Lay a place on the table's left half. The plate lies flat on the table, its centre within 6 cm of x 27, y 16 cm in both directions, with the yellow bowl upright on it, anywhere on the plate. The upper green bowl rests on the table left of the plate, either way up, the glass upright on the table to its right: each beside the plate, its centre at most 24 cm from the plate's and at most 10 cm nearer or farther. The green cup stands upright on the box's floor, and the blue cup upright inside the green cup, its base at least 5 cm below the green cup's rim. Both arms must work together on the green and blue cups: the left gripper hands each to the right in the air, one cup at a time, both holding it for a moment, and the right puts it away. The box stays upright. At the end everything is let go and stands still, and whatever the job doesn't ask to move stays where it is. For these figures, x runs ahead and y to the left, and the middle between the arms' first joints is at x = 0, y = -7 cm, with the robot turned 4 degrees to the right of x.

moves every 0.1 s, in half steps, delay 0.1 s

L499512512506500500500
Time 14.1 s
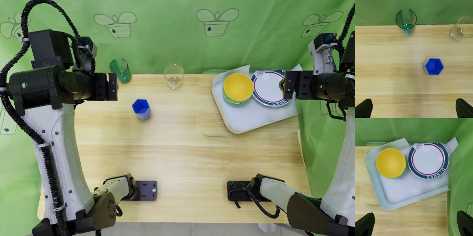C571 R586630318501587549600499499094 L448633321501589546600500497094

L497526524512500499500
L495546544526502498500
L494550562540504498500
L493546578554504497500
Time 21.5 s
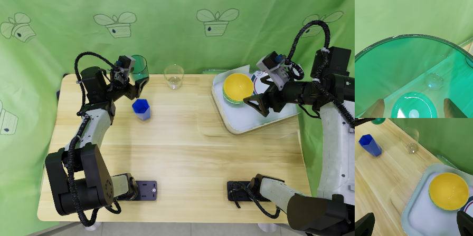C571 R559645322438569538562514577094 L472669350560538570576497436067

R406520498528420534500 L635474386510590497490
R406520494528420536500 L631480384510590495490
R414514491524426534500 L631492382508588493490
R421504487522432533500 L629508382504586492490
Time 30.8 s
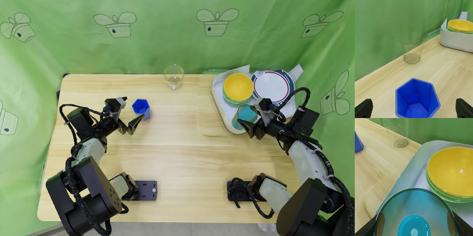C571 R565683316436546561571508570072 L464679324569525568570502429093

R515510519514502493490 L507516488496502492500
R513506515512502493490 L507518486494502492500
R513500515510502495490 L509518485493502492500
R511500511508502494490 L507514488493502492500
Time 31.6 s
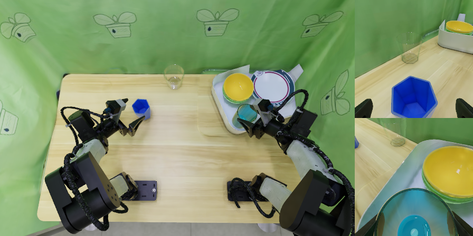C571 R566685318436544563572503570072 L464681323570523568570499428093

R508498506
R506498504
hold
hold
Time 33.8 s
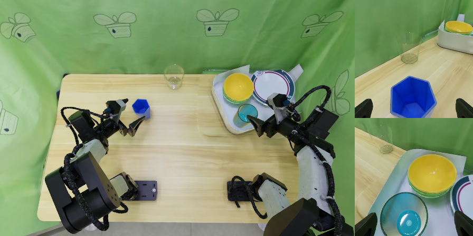C571 R573673317448548571582506557087 L464681323570523567569499428093

R523510519452570529492
R529508524456572525495
R536508528458576524493
R540502533461576520495
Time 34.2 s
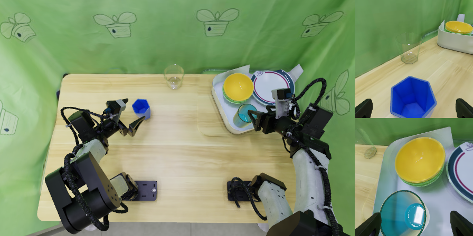C571 R575676317462560570593528526078 L464681323570522567569499428093

R542496535463578518492
R542500533463578520495
R540510527459580522492
R539514522457580521495
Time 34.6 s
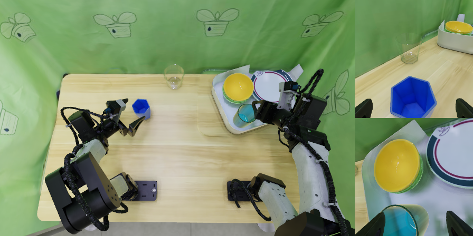C571 R579677322480571567592538488069 L464681323570522567569499428093

R537512520457578519492
R535512516457578517495
R533512512457578517492
R531514510457578517495
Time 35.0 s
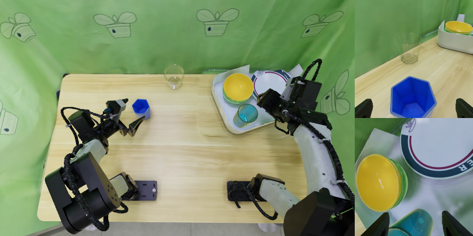C571 R583679326493583555577540450059 L464681323570522567569499428093

R530516508455576517493
R528518506455576517495
R526518502453574517492
R522520497453574517494
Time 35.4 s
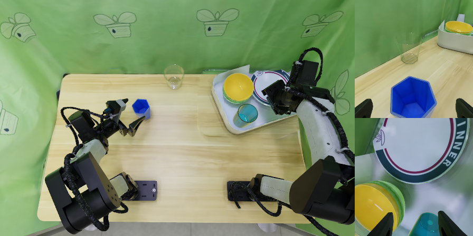C571 R587680330499591541554534423051 L464681323570522567569499428093

R518518493453570517493
R519518489455566515500
R513516483461554512500
R509514477465544508500
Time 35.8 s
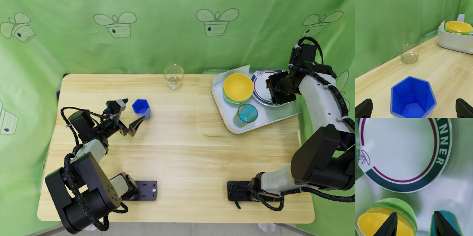C571 R590682335499598522521522405042 L464681323570522567569499428093

R508512472474530502500
R508508474480520501500
R507506476484512497500
R507506480486508497500
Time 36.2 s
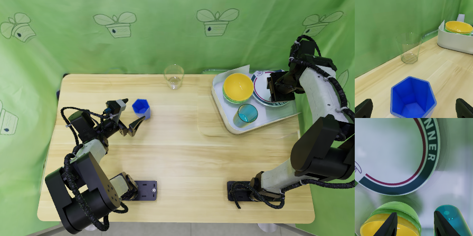C571 R590682334498599515509515401042 L464681323570522567569499428093

R507506484488508497500
R509506485488506497500
R507506486490506497500
R505504488492504498500
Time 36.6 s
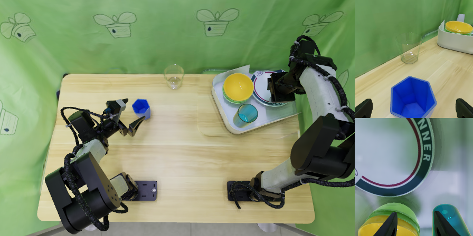C571 R590683333498599512506512401042 L464681323570522567569499428093

R502502494
hold
hold
hold
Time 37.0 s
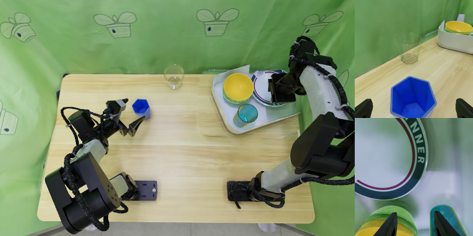C571 R591683332499600509505509401042 L464681323570522567569499428093

hold
R514512501 L502522504498500504500
R532526500 L504544506496500506500
R552540501 L507568510492500507500
R562552504 L509584511489500509500
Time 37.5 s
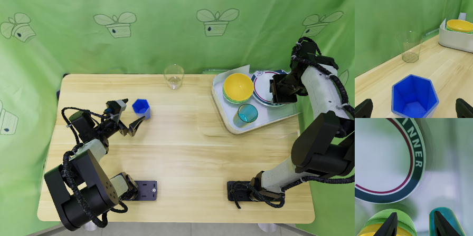C571 R594684332499600508503508400042 L464684323570524568570499428093

R554558505504492500500 L513576515493500512500
R542562505504490500500 L511562519497500514500
R520562503504490500500 L511550523501500514500
R508560504504490500500 L511542525499498512500
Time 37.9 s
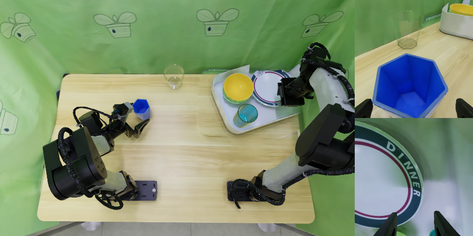C571 R603691332500600507501507400042 L467695324570530565569496428093

R498558506506492500500 L511540525497498510500
R498558506506494500500 L513536523498498508500
R498556504506494500500 L507528518498498506500
R498552504504494500500 L501518514
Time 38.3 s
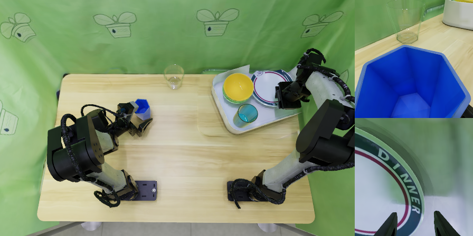C571 R604698332500600507503507400042 L469700327569533565569498428093

R498538504504494500500 L499508512
R498526504504496500500 L500508508
R496518502504496500500 L502510506
R494518498 L502510506
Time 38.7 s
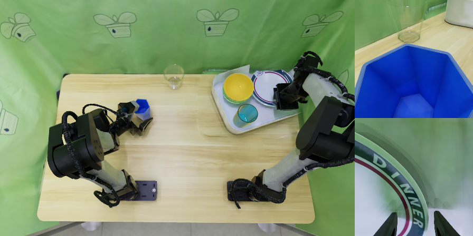C571 R604702332500600508503508400042 L469701328568534566570500428093

R494518496 L502508504
R494518494 L500504504
R494512496 L498500506
R496506502 L500500504
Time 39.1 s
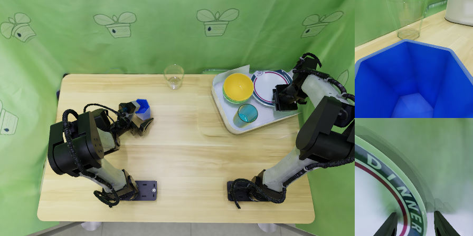C571 R604704332500600508504508400042 L469702328567535565570499428093

R498502504 L500500502
hold
hold
R496500498
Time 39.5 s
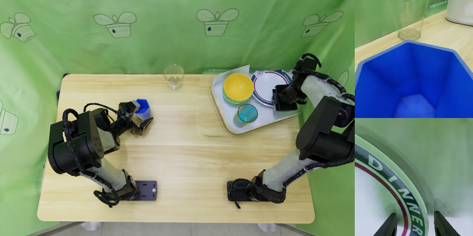C571 R604704332501600509505509401042 L469702328567535565570499428093

R496500498
R496500500
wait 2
R498498500500500502460 L500500500500500500460
R498498500500500502460 L500500500500500500460
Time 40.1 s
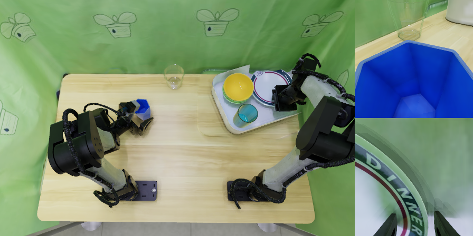C571 R604704333500600510505510401035 L469702328567535565570499428084

R498502492496500500473 L500500500500500500460
R499504488494502500474 L500500500500500500460
R499504488494502500475 L500500500500500500460
R499504488494502500475 L500500500500500500460
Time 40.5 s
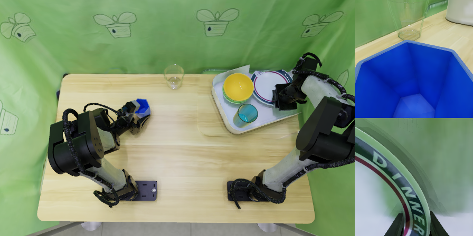C571 R604704334500599512506512401027 L469702328567535565570499428057

R501484488498500500490 L500484500
R503464488500500500490 L500468500
R503448490514500501490 L500450500
R504436492526500502490 L500436500
R504436492538500502478 L498426504
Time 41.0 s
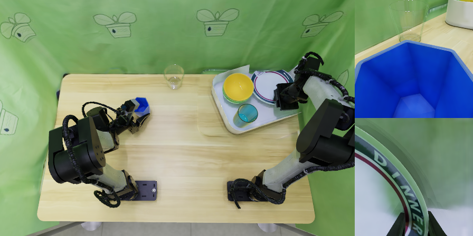C571 R604700333499599515506516401021 L469697329567534566570501428057

R504444496546500503482 L496424506492504498490
R504446494552498503487 L482426529490510495490
R506438496558498504489 L471432544488518495490
R510408505570498502491 L467442552488524495460
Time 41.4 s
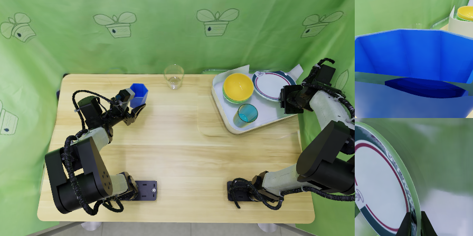C571 R604693332497593538504538408010 L466683335568533566568505427054

R513380517580498501493 L465452546486528493460
R513354525578496499495 L472460534485528491460
R510334537576494497500 L474458530487530489490
R509326555573492492500 L481456523489528489490
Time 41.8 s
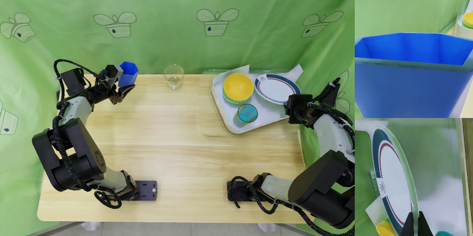C571 R605685326495582558498558418005 L458674350573536558560506420054

R509332557569492488500 L483456517489526487490
R509364549555494489496 L492466500489520487490
R511388545545494489496 L497474490489516485490
R513398543541496486496 L503484476489510485490
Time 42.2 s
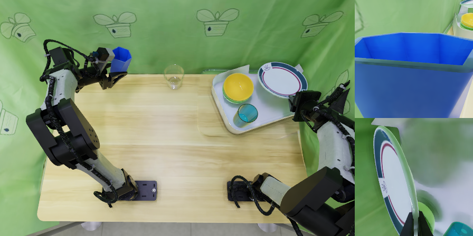C571 R604676328493572569497569428005 L453668359578538550551507414054

R516400541539496484496 L505488476489506485490
R516400541539496484496 L505490476491504485490
R516402541539496484496 L503488482495502486490
R518406541537496484496 L503488484497502488490
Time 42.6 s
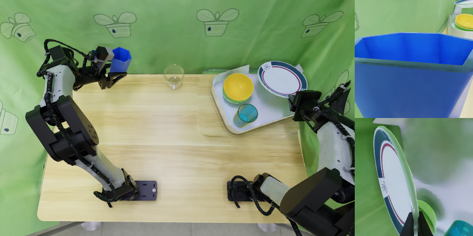C571 R604674328492570571497571429005 L454667358580538546548504413054

R520420537531498484496 L503488486497500488490
R518444529523498487496 L503490488497500490490
R513470519515500491496 L503494490496500492490
R507490508506500494496 L502496492496500494490
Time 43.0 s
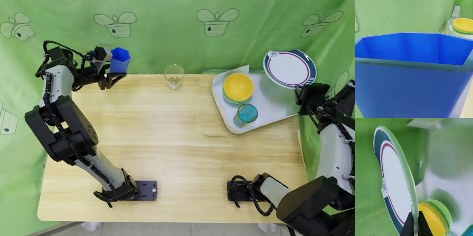C571 R605664333494561579502579439005 L454666357582536546548501412054

R506500504 L502498496
R504502500
R502504500
R500506498
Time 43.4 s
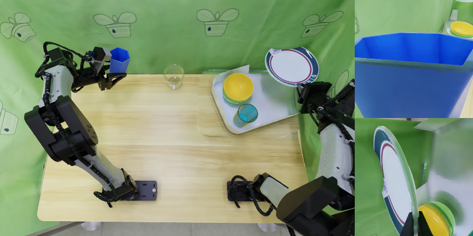C571 R606663334495559581503581441005 L454666356582534545548499412054

R500506498
R500506498
R500506498
R500506498
R500506498
R500506498
R476506493498496500496
R451506487498492500496
R406506472498484500496
R366510462498478502496
R340516454496474506496
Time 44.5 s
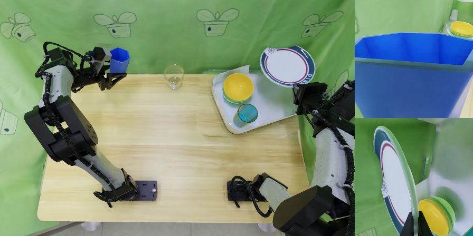C571 R599661332492557582508582444005 L454666356582534545548499412054

R337522450492474507496
R341530446488478507496
R345536444484480507496
R351538445484484505496
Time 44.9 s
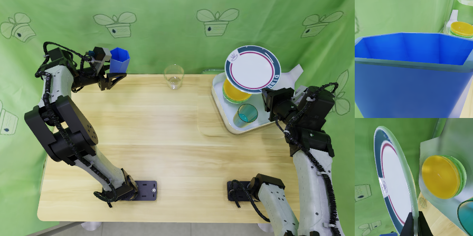C571 R570658326474553581520585451005 L454666356582534545548499412054

R359538447484486503496
R367536452486490501496
R372534456488494499496
R376528464490496497496
